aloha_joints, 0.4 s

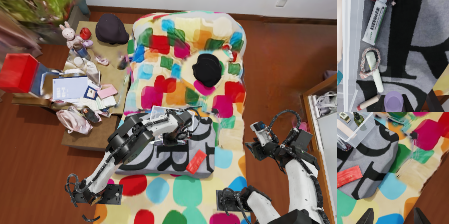R joints -30 65 38 -43 -30 -54, 239 -350 265, 49 29 -82, 50 -86 -1, 45. L joints -48 137 92 -53 0 33, 266 19 102, -10 10 -99, -98 -18 8, 18. Camera 26 17 1016, 41 1 -91, 5 -100 1
[-0.829, 2.388, 1.604, -0.921, 0.006, 0.569, 0.19, -0.516, 1.139, 0.659, -0.753, -0.520, -0.950, 0.48]

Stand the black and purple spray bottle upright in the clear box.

[-0.704, 2.183, 1.455, -0.634, 0.373, 0.609, 0.05, -0.516, 1.139, 0.659, -0.753, -0.520, -0.950, 0.49]
